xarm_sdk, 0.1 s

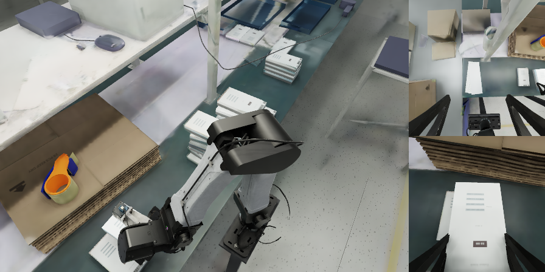R 234 -112 110, 62 3 -78, 6 -100 1, 84. L 275 357 422, 50 -2 -87, -2 -100 1, 95. Camera -44 -4 834, 35 -53 -77, -82 -57 1
right.set_servo_cartesian([234.4, -111.9, 110.1, 179.4, -38.7, 3.9])
right.set_gripper_position(756)
left.set_servo_cartesian([275.3, 356.9, 422.5, 179.5, -29.9, -0.7])
left.set_gripper_position(849)

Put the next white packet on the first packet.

right.set_servo_cartesian([249.7, -76.5, 108.2, 178.1, -44.7, -0.2])
right.set_gripper_position(697)
left.set_servo_cartesian([275.2, 356.9, 422.6, 179.4, -29.9, -0.8])
left.set_gripper_position(850)
